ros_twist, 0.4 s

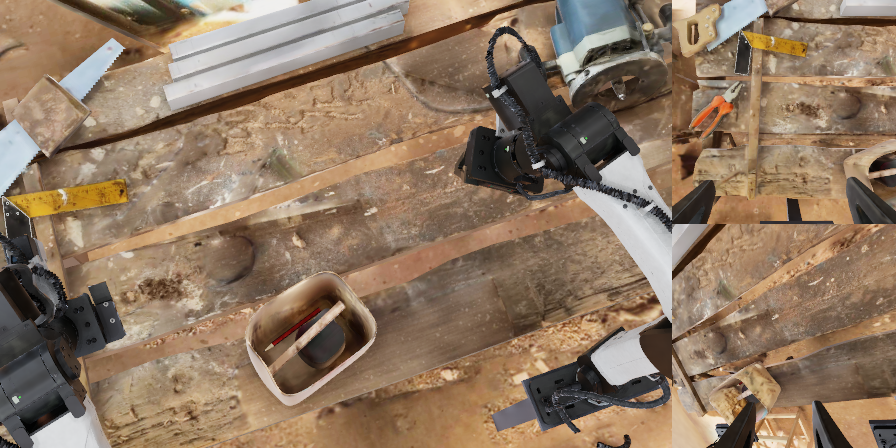R 304 -190 262, 29 26 -92, -39 -85 -36, 40. L 280 358 312, 49 0 -87, 1 -100 1, 94. Camera -12 115 1299, 28 -10 -95, -33 -94 0

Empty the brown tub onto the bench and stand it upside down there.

right_twist: {linear: {x: -0.037, y: 0.126, z: -0.046}, angular: {x: 0.15, y: 0.34, z: -0.23}}
right_gripper: {position: 0.040}
left_twist: {linear: {x: 0.000, y: 0.000, z: 0.000}, angular: {x: 0.00, y: 0.00, z: 0.00}}
left_gripper: {position: 0.094}
